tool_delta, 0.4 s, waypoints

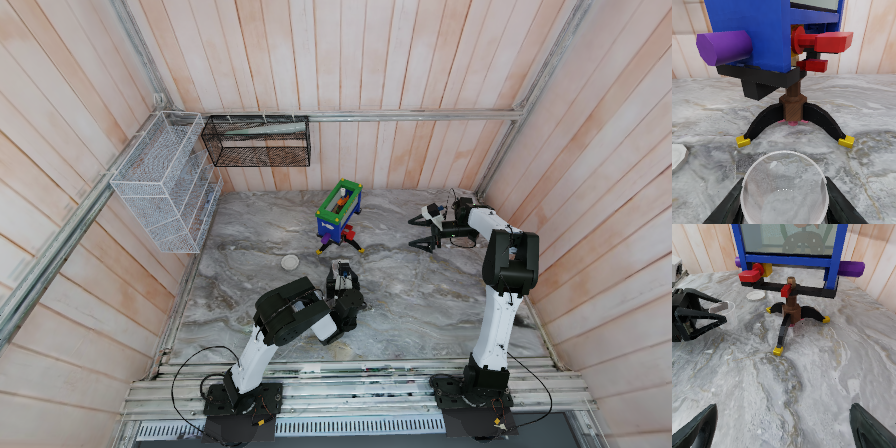R 253 757 575, -95 30 13, 14 3 99, 92. L 10 817 469, -9 13 99, 100 3 9, 52. Camera 880, 0 78 63, 100 0 0

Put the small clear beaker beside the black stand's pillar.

R500500500500500500501 L498503511500501498498
